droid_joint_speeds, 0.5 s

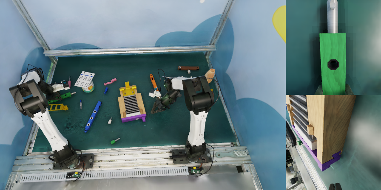R joints 12 116 67 -58 -50 -20, 253 -121 45, -35 71 -62, 23 -57 -79, 0. L joints 27 131 99 -60 16 95, 399 461 19, 10 -25 -96, -92 -38 0, 24. Camera -196 -40 946, 54 -3 -84, -5 -100 0

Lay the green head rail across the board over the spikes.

[0.00, 0.00, 0.00, 0.00, 0.00, 0.00, 1.00, 0.00, -0.10, 0.19, -0.16, 0.00, 0.00, 0.86]
